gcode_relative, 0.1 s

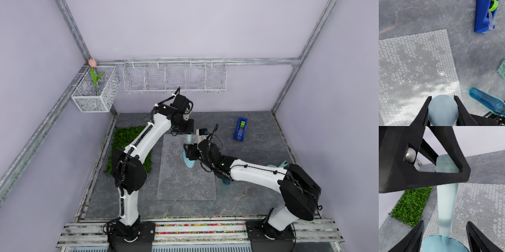R 338 43 189, 75 52 -42, 33 -83 -44, 60. L 404 44 221, 29 -39 -87, -26 -91 32, 28. Camera -120 53 894, 64 -1 -77, -2 -100 0

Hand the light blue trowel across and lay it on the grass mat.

T1 G91 G1 X-8.2 Y-9.3 Z8.9 A0.0 B0.0 C0.0 S59.5
T2 G91 G1 X0.0 Y0.0 Z0.0 A0.0 B0.0 C0.0 S0.0
